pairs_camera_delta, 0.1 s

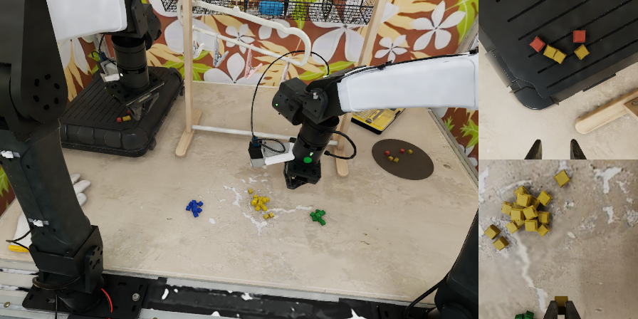R 118 54 634, -16 68 72, 17 -70 70, 7. L -234 -110 665, -17 57 80, 60 -58 55, 23. Camera 539, 3 -71 -71

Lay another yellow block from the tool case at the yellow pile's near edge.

R: position x=-37 y=-12 z=+0 rotation rx=+0.3 ry=-6.3 rz=-6.3 grip=-5 | L: position x=-22 y=-24 z=+13 rotation rx=-0.2 ry=-10.4 rz=-8.7 grip=+1
